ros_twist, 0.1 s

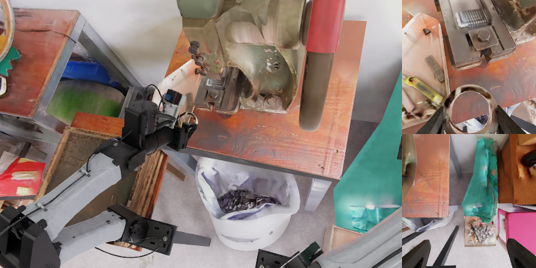R 276 -391 320, 46 -2 -89, -2 -100 1, 92. L 309 134 116, 65 -24 -72, -29 -96 6, 56. Camera 43 -188 870, 29 32 -90, 25 -93 -25

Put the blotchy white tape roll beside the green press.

right_twist: {linear: {x: 0.000, y: 0.000, z: 0.000}, angular: {x: 0.00, y: 0.00, z: 0.00}}
right_gripper: {position: 0.092}
left_twist: {linear: {x: -0.043, y: -0.151, z: -0.057}, angular: {x: 0.03, y: 0.15, z: -0.06}}
left_gripper: {position: 0.016}
